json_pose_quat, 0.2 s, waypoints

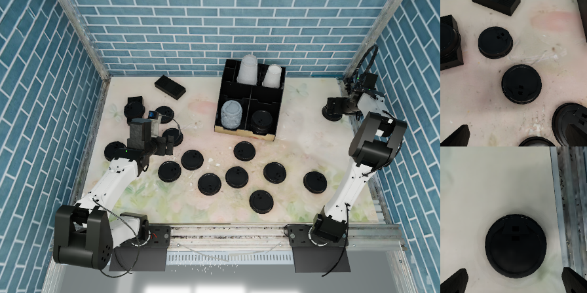R 509 -471 59, 48 -2 -88, -6 -100 -1, 94. L 324 257 121, 68 -10 -72, -15 -99 0, 94. Camera -139 46 936, 47 -1 -88, 0 -100 1
{"right": {"position": [0.509, -0.471, 0.059], "rotation": [0.005, 0.969, -0.030, 0.246], "gripper": 0.094}, "left": {"position": [0.324, 0.257, 0.121], "rotation": [0.028, 0.926, -0.069, 0.371], "gripper": 0.094}}

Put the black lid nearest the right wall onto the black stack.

{"right": {"position": [0.529, -0.474, 0.054], "rotation": [0.012, 0.964, -0.040, 0.262]}}
